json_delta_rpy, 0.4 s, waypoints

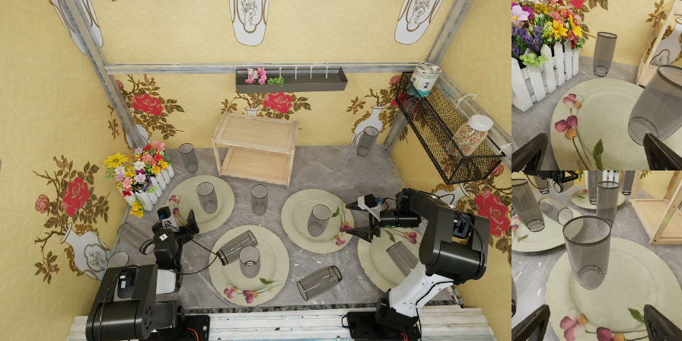R 292 -253 118, 23 89 -40, 97 -25 0, 90. L 327 331 104, 97 10 -22, 13 -98 14, 91. Camera -125 61 887, 64 0 -77, -2 -100 -1

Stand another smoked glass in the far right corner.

{"right": {"position": {"x": -4.7, "y": 23.1, "z": 12.9}, "rotation": {"roll": 3.0, "pitch": 0.0, "yaw": -0.2}, "grip": 1.00}, "left": {"position": {"x": 0.1, "y": 0.0, "z": 0.2}}}
